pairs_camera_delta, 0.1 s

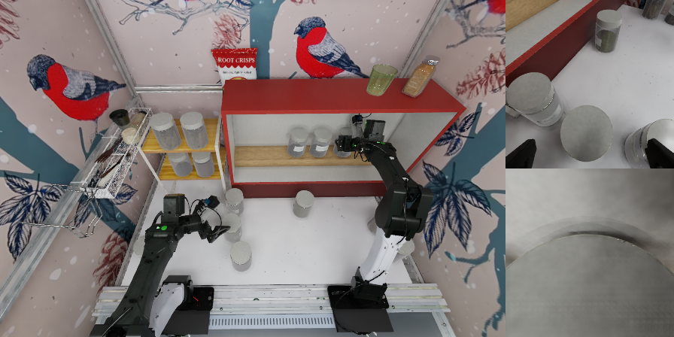R 421 -126 938, -9 -26 96, 99 -7 7, 80. L -115 179 752, 74 0 67, 51 65 -56, 92. Camera 883, 0 -65 -76

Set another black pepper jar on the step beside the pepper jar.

R: position x=+0 y=-4 z=+1 rotation rx=+2.3 ry=+0.8 rz=-0.1 grip=-6 | L: position x=+0 y=+0 z=+0
